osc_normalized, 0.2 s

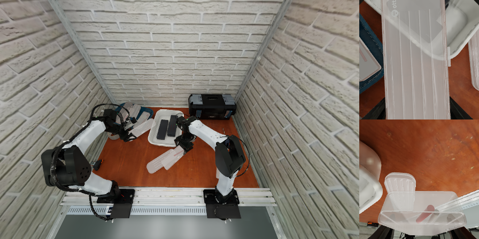R 247 -72 117, -24 25 -94, -75 -66 2, 68. L 346 262 150, 26 -46 -85, -82 -57 6, 79. Camera -47 -57 800, 63 0 -78, 0 -100 1

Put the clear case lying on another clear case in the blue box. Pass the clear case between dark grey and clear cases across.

[-0.027, 0.073, 0.025, -0.007, -0.002, -0.031, 0.05, 0.312, 0.183, 0.002, -0.005, -0.098, 0.281, -0.12]
